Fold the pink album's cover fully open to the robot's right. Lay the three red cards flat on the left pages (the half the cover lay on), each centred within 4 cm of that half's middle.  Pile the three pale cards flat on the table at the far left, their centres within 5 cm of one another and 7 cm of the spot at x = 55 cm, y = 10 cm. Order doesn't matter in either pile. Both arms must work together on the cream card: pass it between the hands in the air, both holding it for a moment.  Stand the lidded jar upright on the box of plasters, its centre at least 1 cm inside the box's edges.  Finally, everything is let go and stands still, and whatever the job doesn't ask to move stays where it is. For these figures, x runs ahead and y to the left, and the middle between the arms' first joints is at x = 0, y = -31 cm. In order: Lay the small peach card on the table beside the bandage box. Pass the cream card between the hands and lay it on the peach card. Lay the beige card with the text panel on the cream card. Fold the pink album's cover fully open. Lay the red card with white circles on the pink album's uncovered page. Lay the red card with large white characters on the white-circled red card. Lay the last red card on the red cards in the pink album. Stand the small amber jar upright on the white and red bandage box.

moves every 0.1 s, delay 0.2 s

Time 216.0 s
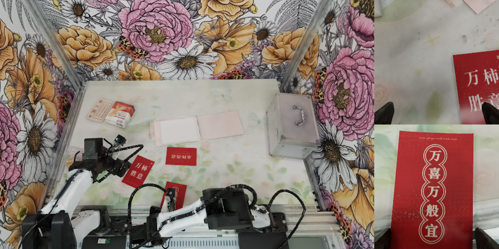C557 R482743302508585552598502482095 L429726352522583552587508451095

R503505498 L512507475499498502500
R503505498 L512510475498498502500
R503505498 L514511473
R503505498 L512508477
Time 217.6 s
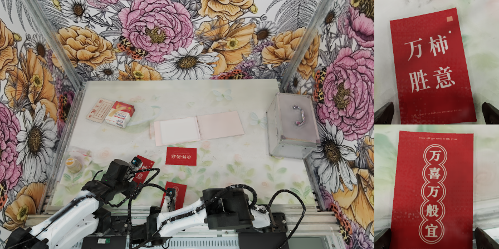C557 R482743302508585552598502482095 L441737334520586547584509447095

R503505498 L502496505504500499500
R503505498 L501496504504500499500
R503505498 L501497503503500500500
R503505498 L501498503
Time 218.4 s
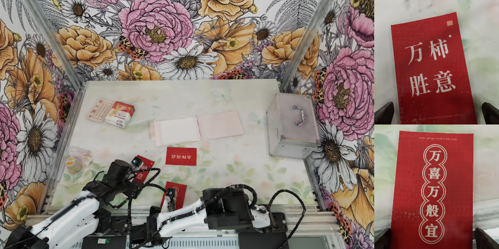C557 R482743302508585552598502482095 L442737335520585549584510447095

R503505498
R503505498
R503505498 L499502498498500500500
R503505498498501498500 L497504497496500501500
R503505498498501498495 L497508495494500502500
R502506498498501498495 L497511493493501503500
R502506498498501498494 L495508495494501503500
R502506498498500498494 L495503499497501501500
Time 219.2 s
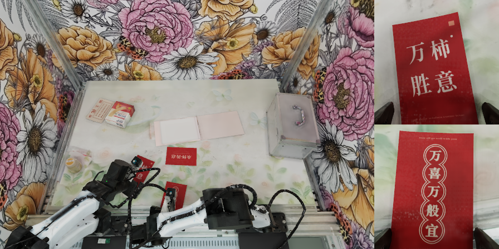C557 R482743302508585552598502482093 L441738335519585548585510448095

R502506498498500498494 L494501502
R502506498498500498494 L494501501
R501506499498500498507 L496501501498503501500
R501506499 L497501500499503501500
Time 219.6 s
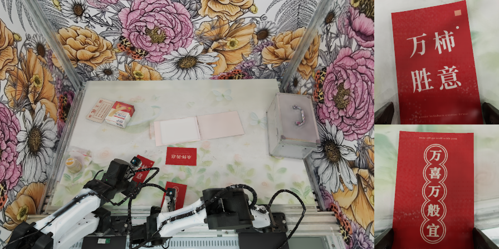C557 R482743302508585552598502482090 L439739335517587546586510449095

R499498500498502499500 L499500500499503500500
R498491500498504500500 L500500500499503500500
R498480500498503500500 L500503497496499499500
R499470500 L501506495494495497500
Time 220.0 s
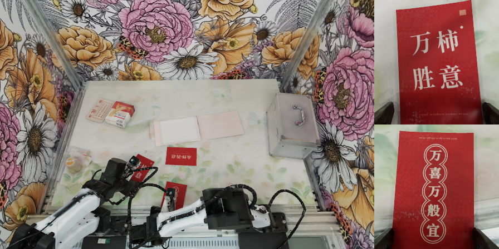C557 R482742302508586551598502481090 L438739336517587546585510449095

R500461510500496501500 L501507494492491495500
R499453521501491503500 L500508492490488494500
R498456520501491504500 L500508492491491496500
R500466529502485504500 L499506492493494497500
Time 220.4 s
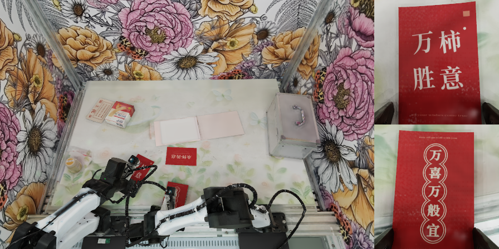C557 R483739302512587548598498481090 L438740336517587546588507453095

R502479536503478502500 L499506493494497499500
R502486544503473502500 L498505493495499500500
R494484550503470506500 L498505493495499500500
R486481549504468508500 L498505493495500500500
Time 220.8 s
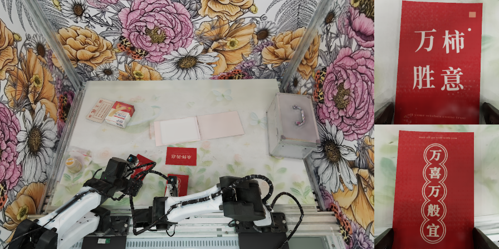C557 R487734311508588547600495492090 L438740336518588544591503459095

R483481547504466509500 L499504493496500501500
R481482546504466509500 L499504493496500501500
R482482546503466509500 L498504494497500501500
R482481546504465509500 L498504494497500501500
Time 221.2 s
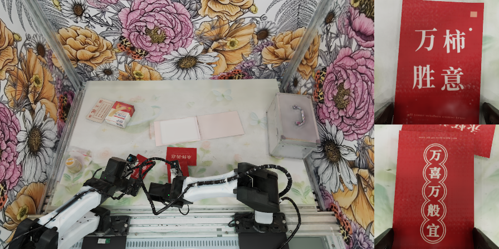C557 R491734325497589545598495517090 L438740336518588543592501460095

R482480546504465510500 L498503495497501501500
R482479546505464510500 L499503495497501501500
R482478547506464510500 L499503495
R483477547506464510500 L499503495
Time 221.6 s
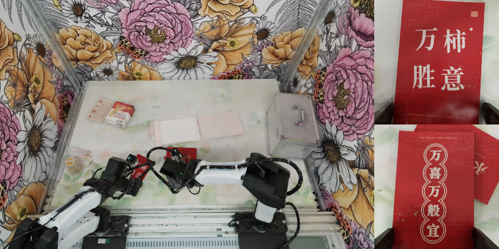C557 R494735339485591538590497543090 L438740335518588543592501460095

R483477546507464510500 L499503495
R483478547507464509500 L499503496
R482479549507464509500 L499503496
R483480550507464509500 L499503496
